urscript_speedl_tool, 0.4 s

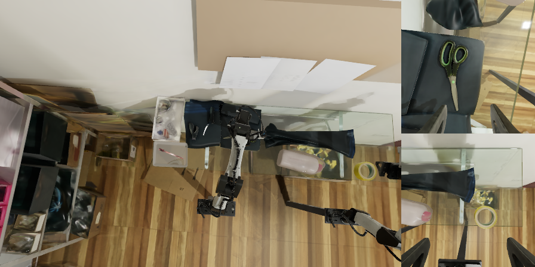R 842 1182 85, 1 88 47, 100 1 -5, 94. L 226 1337 229, 31 95 0, 4 -2 -100, 53. Camera 1499, 0 98 19, 100 0 0

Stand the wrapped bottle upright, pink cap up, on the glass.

speedl(in_tool([0.000, 0.000, 0.000, 0.00, 0.00, 0.00]), a=5) # right
rq_move(0) # right
speedl(in_tool([0.000, -0.003, 0.004, -0.01, 0.00, 0.00]), a=5) # left
rq_move(110) # left
